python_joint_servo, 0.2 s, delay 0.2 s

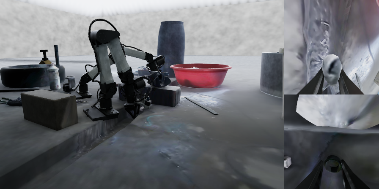R joints 7 81 14 -11 3 59, 184 -218 18, 22 -3 -97, -78 -61 -16, 42. L joints -16 146 132 -50 6 -61, 569 46 121, 39 -22 -89, 60 -67 43, 30. Camera -331 -1163 394, 50 84 -23, 86 -51 -1
right.servo_j([0.116, 1.415, 0.253, -0.188, 0.060, 1.033])
right.gripper.move(0.042)
left.servo_j([-0.286, 2.549, 2.300, -0.866, 0.099, -1.073])
left.gripper.move(0.030)

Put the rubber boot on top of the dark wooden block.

right.servo_j([0.124, 1.434, 0.256, -0.189, 0.052, 1.057])
right.gripper.move(0.030)
left.gripper.move(0.000)
